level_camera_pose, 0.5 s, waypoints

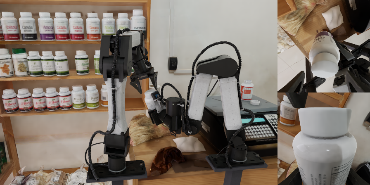R 83 356 882, -33 1 95, 87 -38 30, 67. L 44 263 876, 36 93 3, 89 -33 -32, 73. Camera 604, 0 30 95, 100 0 0
R521589471467501595587462530067 L511566469536593503589467468073

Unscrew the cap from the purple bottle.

R521589471467501594587461531027 L512569470536593509590469469070
